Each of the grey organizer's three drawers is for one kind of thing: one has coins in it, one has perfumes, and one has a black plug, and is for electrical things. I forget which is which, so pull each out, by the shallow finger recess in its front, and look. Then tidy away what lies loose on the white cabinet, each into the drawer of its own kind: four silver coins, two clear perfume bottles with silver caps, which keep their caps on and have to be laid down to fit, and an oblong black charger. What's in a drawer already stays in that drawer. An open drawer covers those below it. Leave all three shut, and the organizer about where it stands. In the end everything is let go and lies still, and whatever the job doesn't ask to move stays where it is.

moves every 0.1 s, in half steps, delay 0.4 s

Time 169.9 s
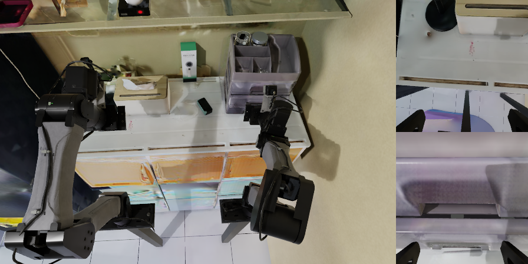C558 R562669385500534594600501500091 L432645345489589544598503517091

R497498506506502499500 L484508462492500497500
R497498506506502499500 L482508462492498497500
R497498506506502499500 L485508466492498497500
R497498506506502499500 L491506469492500497500
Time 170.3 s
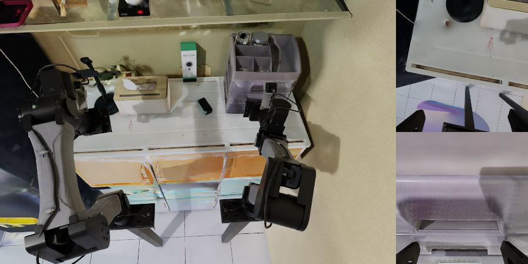C558 R562668388501529596600501499091 L424646342488590541597502524091

R497498506506502499500 L493506471494500497500
R497498506506502499500 L491504469494498497500
R498498504 L491504469494498495500
R496498504 L497504472494498495500
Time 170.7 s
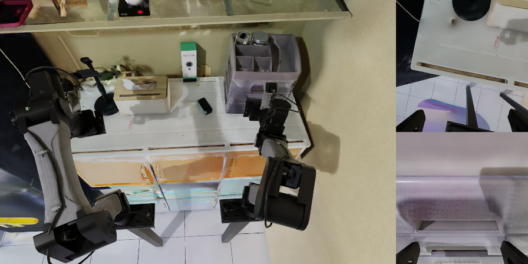C558 R562668389501529596600501499091 L420647340487591540597502526091

R496498504 L505504474494500495500
R496498504 L511504475494500497500
R496498504 L511504473
R496498504 L511504473494498497500
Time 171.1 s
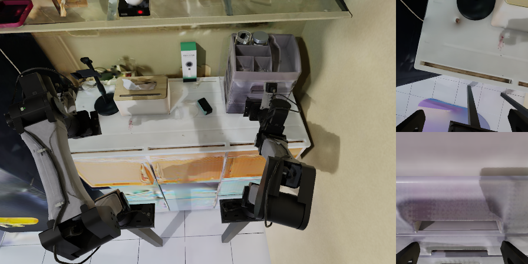C558 R562668389501529596600501499091 L417647340487591540596502527091

R498498504 L511504473494498497500
L511504473494498497500
L511504473494498497500
L511504473494498497500
